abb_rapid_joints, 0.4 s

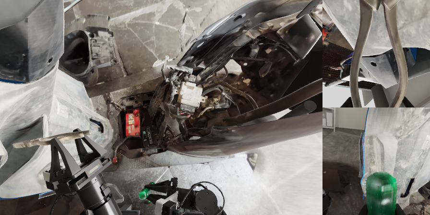R joints 31 50 56 -15 -50 -23, 159 45 703, 13 99 -10, 96 -10 27, 26. L joints -34 69 101 6 -56 -92, 274 195 977, 82 45 35, -52 36 77, 49. Camera 216 4 1357, 33 1 -94, 3 -100 0
T_ROB_R: MoveAbsJ [31.3,49.9,56.1,-15.1,-50.1,-23.5], vmax, fine, tool0;
T_ROB_R: g_MoveTo 25.7;
T_ROB_L: MoveAbsJ [-34.1,68.6,101.0,6.2,-56.3,-92.1], vmax, fine, tool0;
T_ROB_L: g_MoveTo 48.6;

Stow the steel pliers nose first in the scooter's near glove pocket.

T_ROB_R: MoveAbsJ [31.3,49.9,56.1,-15.3,-50.1,-23.5], vmax, fine, tool0;
T_ROB_R: g_MoveTo 0.0;
T_ROB_L: MoveAbsJ [-23.5,68.2,91.3,32.4,-56.5,-100.8], vmax, fine, tool0;
T_ROB_L: g_MoveTo 7.2;
